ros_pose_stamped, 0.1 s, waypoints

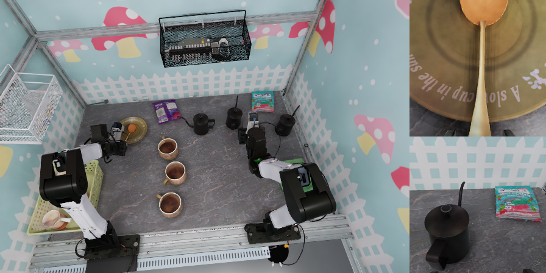R 412 -274 156, 95 -11 -28, -10 -99 6, 62. L 439 318 25, 55 -14 -82, -24 -97 1, 35. Camera -137 -48 933, 55 -3 -84, -8 -100 -2
right_pose: {position: {x: 0.4123, y: -0.2744, z: 0.1563}, orientation: {x: 0.800, y: -0.023, z: 0.597, w: 0.054}}
right_gripper: {position: 0.0624}
left_pose: {position: {x: 0.4386, y: 0.3182, z: 0.0249}, orientation: {x: 0.947, y: -0.113, z: 0.297, w: 0.038}}
left_gripper: {position: 0.0348}

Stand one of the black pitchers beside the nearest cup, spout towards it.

right_pose: {position: {x: 0.4292, y: -0.2574, z: 0.1280}, orientation: {x: 0.876, y: -0.077, z: 0.472, w: 0.060}}
right_gripper: {position: 0.0439}
left_pose: {position: {x: 0.4403, y: 0.3192, z: 0.0405}, orientation: {x: 0.947, y: -0.116, z: 0.299, w: 0.031}}
left_gripper: {position: 0.0360}
